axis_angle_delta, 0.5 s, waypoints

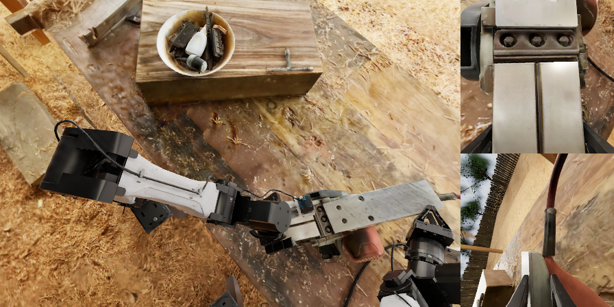R 528 -273 158, 90 28 -34, -15 -53 -84, 24. L 261 -97 85, 43 -58 -69, -49 -79 36, 87. Camera 130 -3 748, 20 22 -95, 78 -63 2

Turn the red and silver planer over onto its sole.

right position: 0.5 -2.6 -1.1; rotation: -0.47 0.41 -0.79 12.5; gripper: 1.4
left position: 1.0 -1.2 3.0; rotation: -0.95 0.31 -0.02 16.3; gripper: 7.6
